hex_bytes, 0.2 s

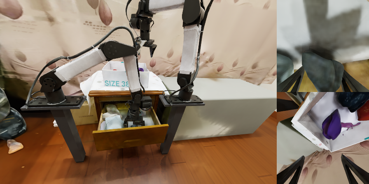R 52 97 699, 11 97 22, -84 -3 54, 91. L 9 503 402, 5 93 -37, 100 -7 -4, 79. Camera 548, 3 49 87, 100 -7 0

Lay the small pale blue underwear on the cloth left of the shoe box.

8008008008008008000008058027FF80880880333E
